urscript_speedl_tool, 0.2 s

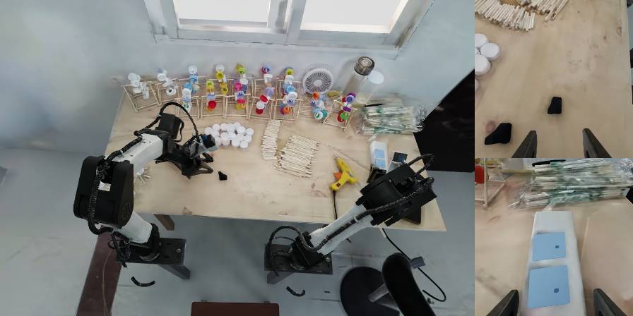R 527 908 449, 16 45 88, 98 0 -19, 65. L -89 839 423, 74 68 2, 17 -16 -97, 41. Camera 934, 1 88 47, 100 -1 0

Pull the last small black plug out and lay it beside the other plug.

speedl(in_tool([0.008, -0.002, -0.010, 0.00, 0.02, -0.01]), a=5) # right
rq_move(75) # right
speedl(in_tool([0.002, -0.003, -0.001, 0.01, -0.01, 0.01]), a=5) # left
rq_move(140) # left
